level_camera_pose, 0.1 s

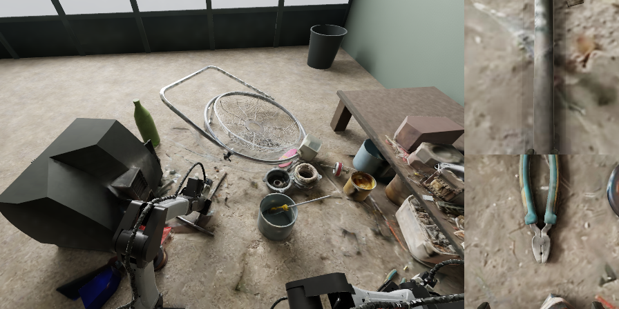R 467 766 107, 35 90 25, 59 0 -81, 65. L -139 867 498, 22 85 47, 90 1 -43, 11. Camera 884, -1 73 68, 100 2 0
R617691277535590525559500419065 L465717375522585547590501457011

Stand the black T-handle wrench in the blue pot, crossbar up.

R617691277535590525559500419066 L467700374524583551587504451000
